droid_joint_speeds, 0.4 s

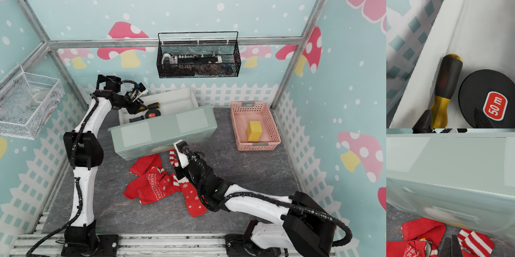R joints 54 72 33 26 19 4, 277 -17 227, 80 56 -21, 57 -82 0, 0. L joints -4 144 142 -51 34 44, 605 175 162, 46 -58 -67, -83 -56 -9, 41. Camera -120 -78 881, 62 0 -78, 0 -100 0

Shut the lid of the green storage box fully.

[0.00, 0.00, 0.00, 0.00, 0.00, 0.00, 1.00, 0.01, -0.01, 0.03, -0.01, 0.02, 0.01, 0.57]
